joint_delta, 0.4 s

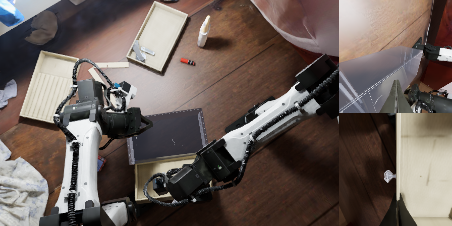R joints 92 80 47 -32 -17 36, -62 57 79, -31 38 -87, 79 -41 -46, 3. L joints -24 87 57 -64 46 3, 167 45 120, -33 -64 -70, -30 -63 72, 0. Camera 46 56 856, 15 -10 -98, -56 -83 0

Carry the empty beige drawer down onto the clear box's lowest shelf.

R497500503502493499497 L488530568461493494500
